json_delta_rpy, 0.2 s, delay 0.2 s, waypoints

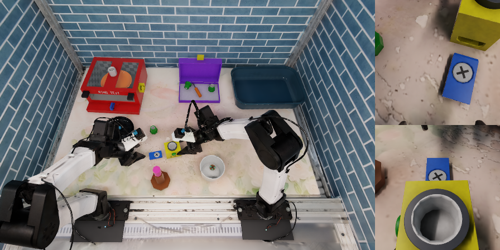R 244 20 40, -18 81 -56, 98 22 0, 50. L 221 180 54, 29 -59 -75, -88 -48 4, 54. Camera -118 -8 833, 51 -1 -86, -1 -100 1

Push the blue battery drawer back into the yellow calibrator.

{"right": {"position": {"x": -0.5, "y": 0.1, "z": 0.7}, "rotation": {"roll": 0.1, "pitch": 0.4, "yaw": -0.2}, "grip": 0.07}, "left": {"position": {"x": -7.0, "y": -17.0, "z": -17.5}, "rotation": {"roll": -8.5, "pitch": -7.0, "yaw": -13.8}, "grip": 0.70}}
